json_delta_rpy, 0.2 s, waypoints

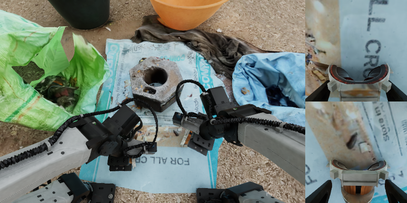R 202 -138 33, 10 22 -97, 93 -38 1, 83. L 136 100 30, 1 -16 -99, -100 -4 0, 83. Camera 53 -2 571, 47 4 -88, 4 -100 -2

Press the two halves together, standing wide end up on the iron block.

{"right": {"position": {"x": -1.9, "y": -8.3, "z": 2.5}, "rotation": {"roll": -12.2, "pitch": 5.3, "yaw": -2.5}}, "left": {"position": {"x": 1.1, "y": 14.1, "z": 7.0}, "rotation": {"roll": 14.5, "pitch": 0.8, "yaw": 1.6}, "grip": 0.89}}
